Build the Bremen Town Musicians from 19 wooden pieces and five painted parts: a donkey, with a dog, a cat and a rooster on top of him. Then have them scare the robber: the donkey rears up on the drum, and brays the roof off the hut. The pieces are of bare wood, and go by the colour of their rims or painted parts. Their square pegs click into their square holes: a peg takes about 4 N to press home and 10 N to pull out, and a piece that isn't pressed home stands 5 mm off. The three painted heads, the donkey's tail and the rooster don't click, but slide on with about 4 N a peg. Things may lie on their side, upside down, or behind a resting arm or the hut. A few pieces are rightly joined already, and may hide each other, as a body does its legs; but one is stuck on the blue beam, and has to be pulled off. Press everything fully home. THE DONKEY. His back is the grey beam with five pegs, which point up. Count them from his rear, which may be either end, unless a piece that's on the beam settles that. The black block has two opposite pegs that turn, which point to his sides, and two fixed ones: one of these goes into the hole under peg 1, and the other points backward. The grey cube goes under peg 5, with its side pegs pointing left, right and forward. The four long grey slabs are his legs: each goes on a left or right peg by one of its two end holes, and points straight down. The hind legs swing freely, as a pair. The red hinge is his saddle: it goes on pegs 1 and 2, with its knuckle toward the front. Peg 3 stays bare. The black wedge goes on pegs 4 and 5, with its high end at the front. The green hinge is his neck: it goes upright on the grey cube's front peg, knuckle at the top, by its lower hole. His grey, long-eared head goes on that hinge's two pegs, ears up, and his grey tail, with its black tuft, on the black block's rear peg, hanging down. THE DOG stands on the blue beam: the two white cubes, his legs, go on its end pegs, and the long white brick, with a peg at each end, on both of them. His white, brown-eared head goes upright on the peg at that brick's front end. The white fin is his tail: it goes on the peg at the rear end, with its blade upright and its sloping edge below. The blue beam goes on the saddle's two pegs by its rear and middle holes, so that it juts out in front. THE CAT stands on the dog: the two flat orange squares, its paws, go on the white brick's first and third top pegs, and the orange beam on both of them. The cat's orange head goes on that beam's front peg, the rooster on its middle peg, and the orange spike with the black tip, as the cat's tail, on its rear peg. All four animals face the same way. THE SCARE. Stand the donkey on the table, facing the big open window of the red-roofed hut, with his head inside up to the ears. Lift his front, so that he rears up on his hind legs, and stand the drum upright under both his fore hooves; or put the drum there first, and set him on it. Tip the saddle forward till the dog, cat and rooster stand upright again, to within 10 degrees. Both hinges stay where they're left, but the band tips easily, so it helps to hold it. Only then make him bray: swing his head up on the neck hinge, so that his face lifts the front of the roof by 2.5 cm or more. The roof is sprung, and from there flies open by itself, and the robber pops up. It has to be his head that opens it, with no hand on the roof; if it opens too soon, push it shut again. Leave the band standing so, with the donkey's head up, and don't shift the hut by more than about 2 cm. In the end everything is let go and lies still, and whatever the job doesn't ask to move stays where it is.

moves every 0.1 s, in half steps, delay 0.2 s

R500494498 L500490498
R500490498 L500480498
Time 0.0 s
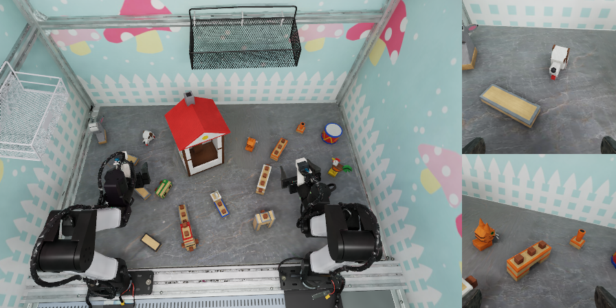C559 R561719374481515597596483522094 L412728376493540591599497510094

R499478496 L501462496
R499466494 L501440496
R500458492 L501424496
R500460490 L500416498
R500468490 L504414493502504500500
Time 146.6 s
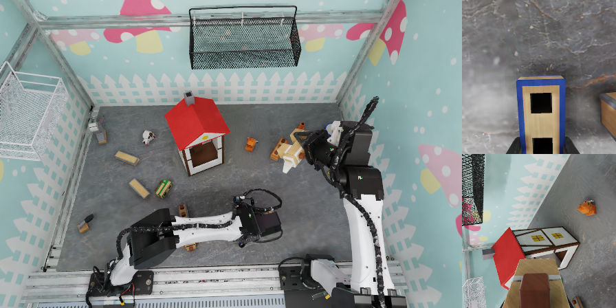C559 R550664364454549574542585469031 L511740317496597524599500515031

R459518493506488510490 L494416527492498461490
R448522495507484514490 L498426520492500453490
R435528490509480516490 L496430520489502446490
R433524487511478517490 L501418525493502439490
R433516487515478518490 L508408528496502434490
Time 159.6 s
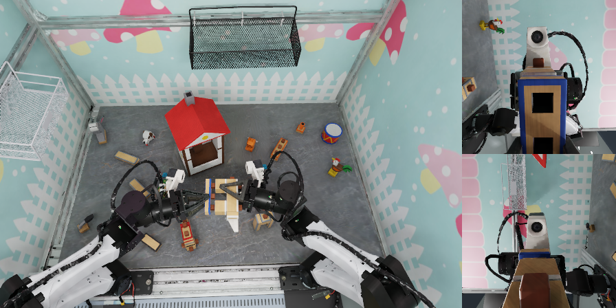C559 R496681332403499525499600501031 L488681324597500526500400498030

hold
hold
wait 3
L489504502
L479504502498502502490
L480504500
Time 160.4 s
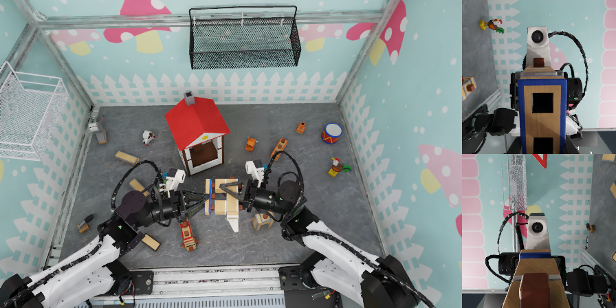C559 R496681332403499525499600501031 L488681324597500526500400498030

L487502493
L497504487500506502490
L499506487499504504490
L502508492
L503506495
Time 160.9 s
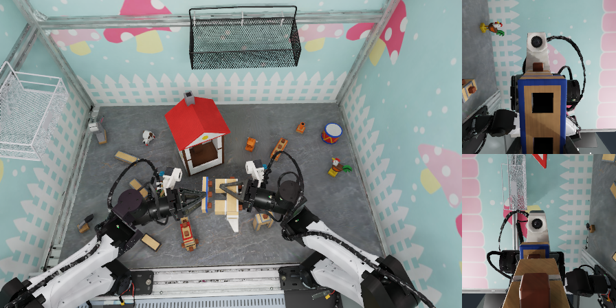C559 R496681332403499525499600501031 L486681326596499527500400498031

L507498497502502500490
L511492498
L511486498504500499490
L508480500507500497490
L507478504507498497490
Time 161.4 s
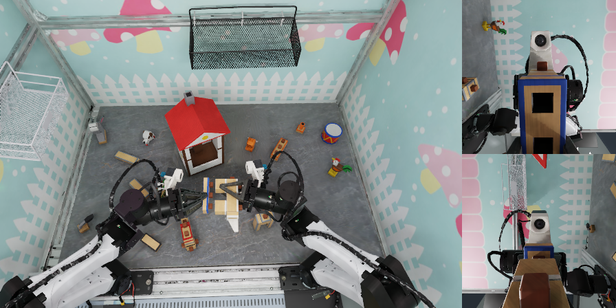C559 R496681332403499525499600501031 L487682325597500526501400500031

L505484503
L504488501504498499490
L500492500
L500492500
L500492498
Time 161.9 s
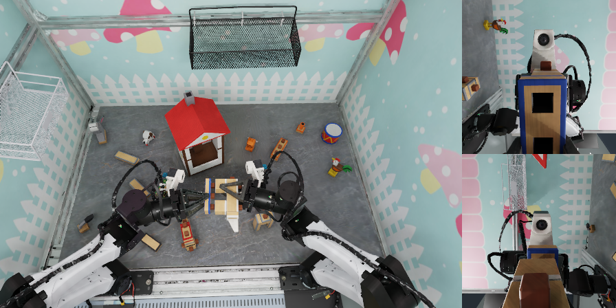C559 R496681332403499525499600501031 L488683325596501526501400500031

L500492498
L500494498
L498494498
L498494498
L498494498
L498494498
L498494498
L498494498
L500494498
L500496498
hold
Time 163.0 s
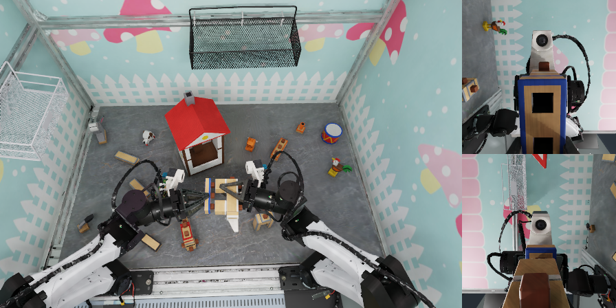C559 R496681332403499525499600501031 L488682325596500527500400500031

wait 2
L495498493504504501490
L493498486506506501490
L493500486506506501490
L497506487502506502490
L503512495
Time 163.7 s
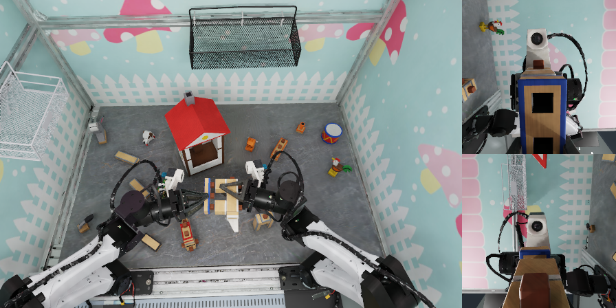C559 R496681332403499525499600501031 L487680324597498526499400496031

L506514499497502503490
L508504500500502502490
L507498504
L507492504502500500490
L509490504
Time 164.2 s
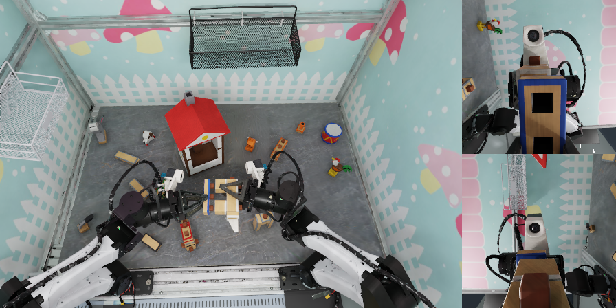C559 R496681332403499525499600501031 L488681324597498525500400495031

L509490504
L507496506500500500490
L505500505498500500490
L503506505496500501490
L503506503
